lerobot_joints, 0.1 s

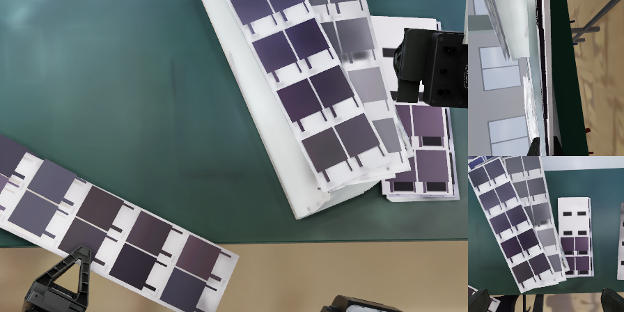R joints -13 76 99 -85 -6 -11, 270 -357 311, 46 -1 -89, -3 -100 0, 92. L joints -97 125 22 74 -67 64, 119 -1 16, 88 -44 -19, -15 12 -98, 10. Camera -11 -6 1021, 25 -18 -95, -4 -98 17
{"right_j1.pos": -13.4, "right_j2.pos": 76.4, "right_j3.pos": 98.6, "right_j4.pos": -85.0, "right_j5.pos": -5.7, "right_j6.pos": -10.5, "right_grip.pos": 100, "left_j1.pos": -97.0, "left_j2.pos": 125.4, "left_j3.pos": 21.8, "left_j4.pos": 74.1, "left_j5.pos": -67.4, "left_j6.pos": 64.3, "left_grip.pos": 11}

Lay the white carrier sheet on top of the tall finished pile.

{"right_j1.pos": -13.4, "right_j2.pos": 76.4, "right_j3.pos": 98.6, "right_j4.pos": -85.0, "right_j5.pos": -5.7, "right_j6.pos": -10.5, "right_grip.pos": 100, "left_j1.pos": -97.5, "left_j2.pos": 123.9, "left_j3.pos": 21.7, "left_j4.pos": 72.1, "left_j5.pos": -68.2, "left_j6.pos": 63.0, "left_grip.pos": 3}
